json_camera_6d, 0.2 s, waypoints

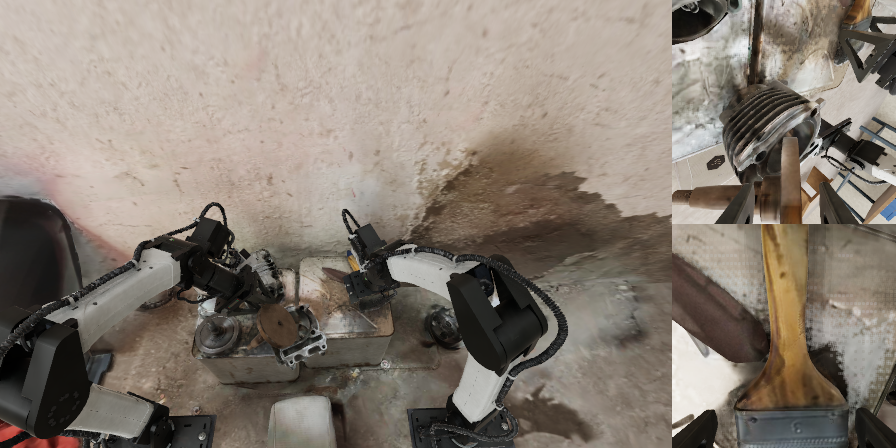R 82 169 877, -11 41 91, 94 -26 23, 85. L -158 177 731, 68 52 52, 72 -59 -36, 40. Camera 815, 2 -62 -78
{"right": {"position": [0.082, 0.169, 0.877], "rotation": [-0.327, -0.875, 0.357, 0.939, -0.259, 0.226], "gripper": 0.085}, "left": {"position": [-0.158, 0.177, 0.731], "rotation": [-0.117, -0.622, 0.774, 0.721, -0.589, -0.365], "gripper": 0.040}}

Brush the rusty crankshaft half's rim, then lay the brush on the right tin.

{"right": {"position": [0.084, 0.174, 0.882], "rotation": [-0.319, -0.878, 0.355, 0.942, -0.255, 0.217], "gripper": 0.084}, "left": {"position": [-0.150, 0.184, 0.730], "rotation": [-0.100, -0.583, 0.807, 0.702, -0.616, -0.358], "gripper": 0.040}}
